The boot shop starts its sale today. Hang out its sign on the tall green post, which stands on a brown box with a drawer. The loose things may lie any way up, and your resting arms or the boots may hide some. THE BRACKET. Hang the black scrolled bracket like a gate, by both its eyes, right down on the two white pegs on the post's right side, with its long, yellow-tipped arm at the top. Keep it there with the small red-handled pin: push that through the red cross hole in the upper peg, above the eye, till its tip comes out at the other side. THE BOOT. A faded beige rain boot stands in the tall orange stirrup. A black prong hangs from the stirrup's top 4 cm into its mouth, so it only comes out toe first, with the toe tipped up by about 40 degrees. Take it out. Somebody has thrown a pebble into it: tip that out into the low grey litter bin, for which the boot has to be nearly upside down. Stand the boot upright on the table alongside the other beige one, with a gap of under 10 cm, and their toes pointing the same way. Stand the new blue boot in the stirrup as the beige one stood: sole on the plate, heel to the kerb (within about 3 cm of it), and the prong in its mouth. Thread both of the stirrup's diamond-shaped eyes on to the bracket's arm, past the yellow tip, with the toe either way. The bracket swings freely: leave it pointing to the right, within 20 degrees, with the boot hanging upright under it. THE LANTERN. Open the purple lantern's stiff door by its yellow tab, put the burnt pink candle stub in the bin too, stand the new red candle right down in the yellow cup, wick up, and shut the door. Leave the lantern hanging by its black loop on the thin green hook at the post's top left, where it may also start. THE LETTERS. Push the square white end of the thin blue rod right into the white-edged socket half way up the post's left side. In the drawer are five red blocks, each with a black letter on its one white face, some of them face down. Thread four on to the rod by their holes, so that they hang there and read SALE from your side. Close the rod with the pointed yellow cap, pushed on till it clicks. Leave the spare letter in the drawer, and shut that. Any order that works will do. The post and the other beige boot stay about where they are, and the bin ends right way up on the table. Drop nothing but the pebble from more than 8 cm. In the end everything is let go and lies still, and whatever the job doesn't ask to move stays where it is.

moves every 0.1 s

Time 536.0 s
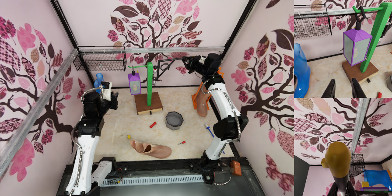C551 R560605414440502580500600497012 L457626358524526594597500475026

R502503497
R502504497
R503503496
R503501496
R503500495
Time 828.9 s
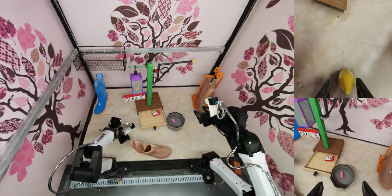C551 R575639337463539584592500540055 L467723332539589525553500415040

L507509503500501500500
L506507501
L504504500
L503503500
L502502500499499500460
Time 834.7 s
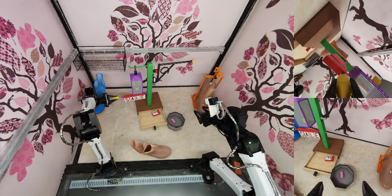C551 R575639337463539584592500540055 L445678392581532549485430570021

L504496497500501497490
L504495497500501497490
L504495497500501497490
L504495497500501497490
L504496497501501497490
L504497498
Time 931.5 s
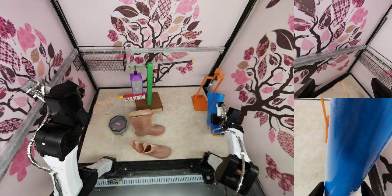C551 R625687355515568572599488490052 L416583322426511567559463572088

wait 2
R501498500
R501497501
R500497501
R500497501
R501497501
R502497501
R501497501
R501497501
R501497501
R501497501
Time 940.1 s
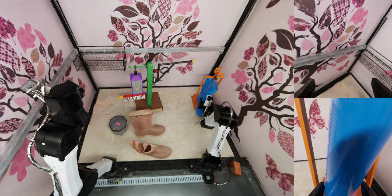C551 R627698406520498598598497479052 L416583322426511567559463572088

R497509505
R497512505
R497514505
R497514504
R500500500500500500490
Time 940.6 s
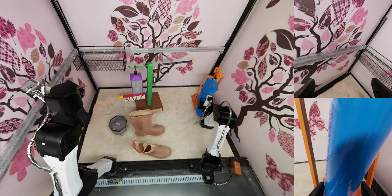C551 R628699407520495598598498479052 L416583322426511567559463572088

hold
hold
hold
R499501500500500500538
R499501500500500500538
R500501500500500500531
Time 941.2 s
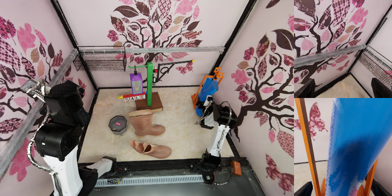C551 R628698407520495598598498479088 L416583322426511567559463572088

R499502500
R500503500
R500503500
R499504500
R499504500
R500504500
R500504500
R500504500
R500504500
R501504500
R500503500
R500503500
R500504500
R500503500
R500503500
R500503500
R500503500
R500503500
R500503500
R500503500
R500503500
R500503500
R500503500
R500503500
R500503500
R500503500
R500503500
R500503500
R500503500
R499502496498500500500
R498502492497499500500
R497499481495500500500
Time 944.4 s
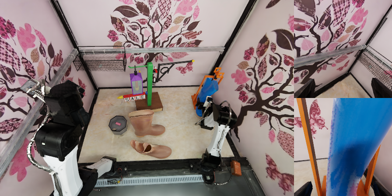C551 R627701405521498598598498479088 L416583322426511567559463572088

R496492472494501500500
R501478463495507498500
R506468460496512497500
R511449469500523494478
R512436480503532492478
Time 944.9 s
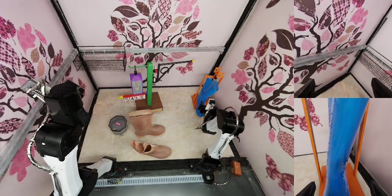C551 R626692392532504595595496468072 L416583322426511567559463572088

R509423487505535491468
R512420486505537491479
R510417495505537493476
R504416504504535495486
R498432524504527498492
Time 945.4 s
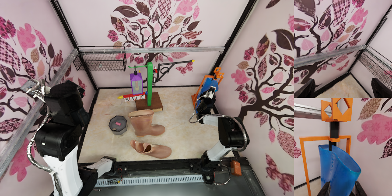C551 R623658395563487576577495436033 L416583322426511567559463572088

R498448535504521500500
R503473533502514501500
R504490527499509501500
R504494511498505500500
R502491504
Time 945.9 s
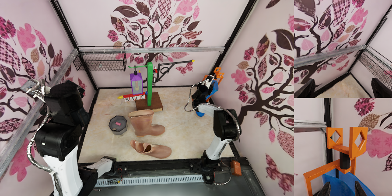C551 R622649406574485566566499425033 L416583322426511567559463572088

R501491501
R501491501
R500491501
R500490501
R500491501
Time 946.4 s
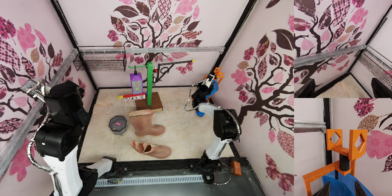C551 R623648406575485565566498424033 L416583322426511567559463572088

R500494500
R500496500
R500497499
R500497499
R500497499
R500497499
R500497499
R500497499
R500497499
R500497499
R500497499
R500498499
R500498499
R500498499
R500498500
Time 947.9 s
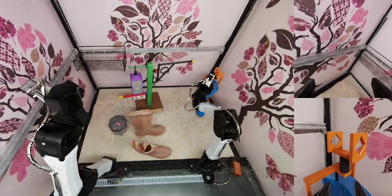C551 R623647406575485565565498424033 L416583322426511567559463572088

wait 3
R502499503
R503498505501498500500
R508496509
R513498513
R518499515
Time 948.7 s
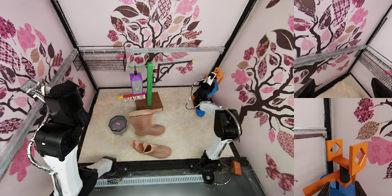C551 R625642408574483565566501425033 L416583322426511567559463572088

R519504518
R516511519497499500500
R515510519
R509507516
R507505512500499500500
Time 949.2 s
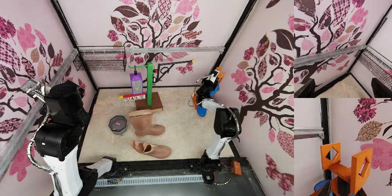C551 R630642412574484565566499425033 L416583322426511567559463572088

R505504509
R504504507
R503504506501499500468
R503504506501499500468
R501505506501499500487
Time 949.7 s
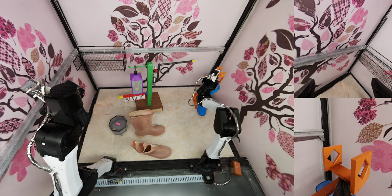C551 R631641413574483565566500425000 L416583322426511567559463572088

R502509506
R504509504
R503508503
R503506502497501501500
R502504502495501501500
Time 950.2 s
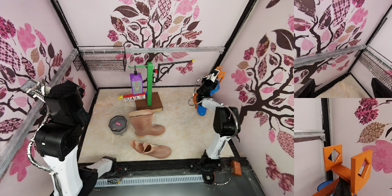C551 R631641414573482565567501425000 L416583322426511567559463572088

R502496502495501500500
R501488501496501500500
R501482499498501500500
R500478497501500500500
R500482495
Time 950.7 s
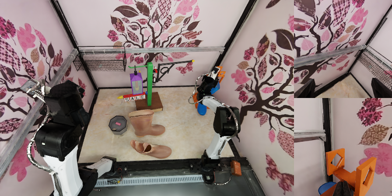C551 R631639415574484566567499425000 L416583322426511567559463572088

R500485494
R500487493
R500486493
R500487493
R500486493
R500487493
R501487493
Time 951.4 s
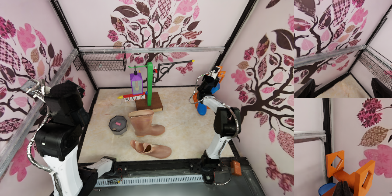C551 R631637415573484566567499426000 L416583322426511567559463572088

R501490495
R500496498
hold
R499502500
R499502500
R499502501
R499502501
R499502501
R499502501
R499502501
R499502501
R499502501
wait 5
R499501498
R498501496500501500500
R493502491
R490503486501502500500
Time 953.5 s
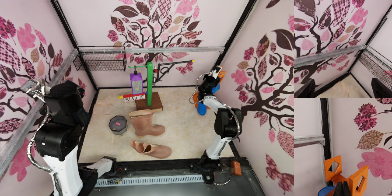C551 R631636413574483565566501425000 L416583322426511567559463572088

R485506483501501500514
R482505481502500500509
R489511486502498501535
R497518491501498501527
R504520499499498501516
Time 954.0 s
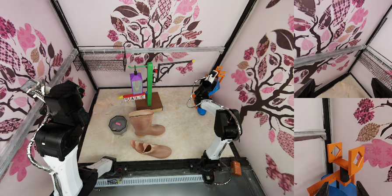C551 R626641409574484565566501425038 L416583322426511567559463572088

R508518504498498501500
R510512508
R511512511
R508511512498498500500
R505507511
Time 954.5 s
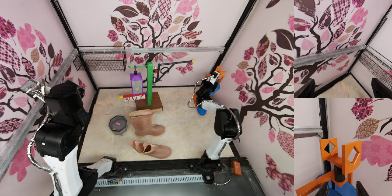C551 R630644410575485564565501424038 L416583322426511567559463572088

R502504509
R501504507
R500505507
R500506506
R500506506
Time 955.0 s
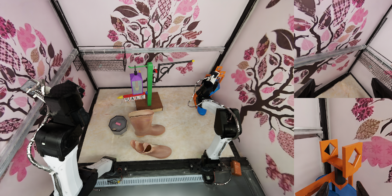C551 R630643410575484565566501425038 L416583322426511567559463572088

R500506506
R500506506
R500505504
R500503502
hold
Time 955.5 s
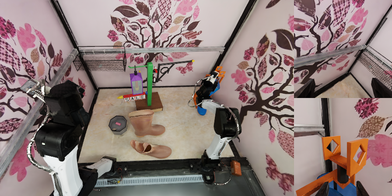C551 R630645412573485566567500426038 L416583322426511567559463572088

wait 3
R501500501
R502500501
R503499503
R504500505
R506499507500500499500
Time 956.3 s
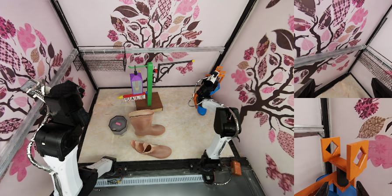C551 R631644413574485566567501426038 L416583322426511567559463572088

R508500508
R508501508
R507500507
R504500505
R502500504
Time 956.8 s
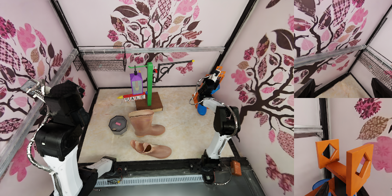C551 R634644415574484566567500425038 L416583322426511567559463572088

R501501502
R500501502
hold
hold
hold
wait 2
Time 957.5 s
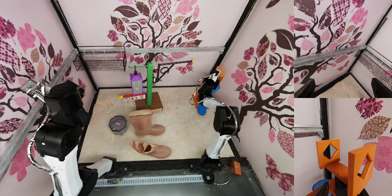C551 R634644416573485566567500426038 L416583322426511567559463572088

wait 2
R501500501
R502500503
R503499503
R505499503
R504499501
R502500501
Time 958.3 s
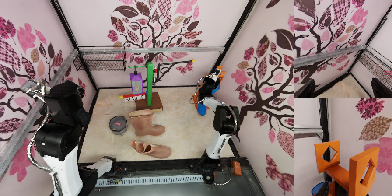C551 R636644417573485566567500426038 L416583322426511567559463572088

R501501500500500500463
R500501500500500500463
R500500500500500500482
R500500500500500500482
R500500500500500500482
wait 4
R500498501498500500490
R500496501
R500487501
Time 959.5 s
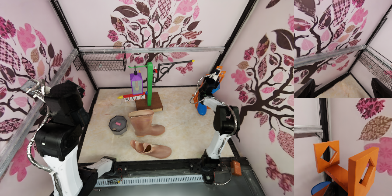C551 R636644417573485566567500426020 L416583322426511567559463572088

R500479501
R500473499
R500468496502501499490
R500469494504501498490
R500470492505501498490
